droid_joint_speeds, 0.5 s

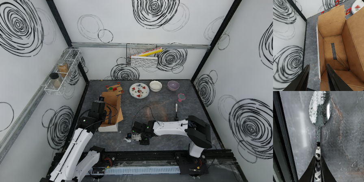R joints 69 102 61 -38 -3 -19, 114 24 25, 2 18 -98, 100 -2 2, 13. L joints -14 48 50 -52 -27 4, 240 319 212, 67 28 -69, 0 -93 -37, 44. Camera -138 82 884, 64 -3 -77, -2 -100 2

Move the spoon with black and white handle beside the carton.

[0.00, 0.03, -0.05, 0.08, 0.00, 0.00, 0.93, 0.00, 0.00, 0.00, 0.00, 0.00, 0.00, 0.51]
